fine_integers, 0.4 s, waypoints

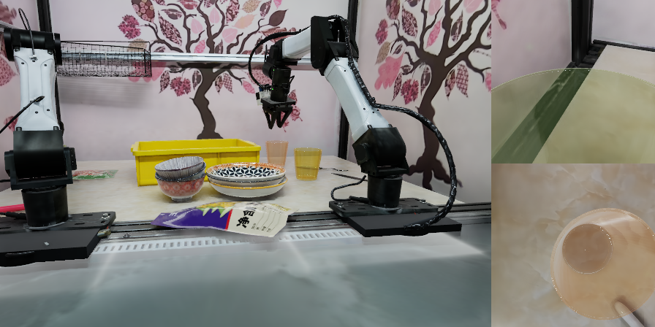R 502 -213 156, 32 3 -95, 37 -92 10, 35. L 475 497 50, 91 37 -18, 38 -93 0, 75. Camera -530 57 216, 97 -16 -18, -16 -99 0
50246,-21342,15598,30029,6063,5022,3468,47501,49687,4979,-21996,-4264,-18327,7528

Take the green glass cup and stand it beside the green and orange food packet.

50250,-21341,15604,30032,6076,5050,3422,47481,49680,4853,-22022,-4269,-18301,4030
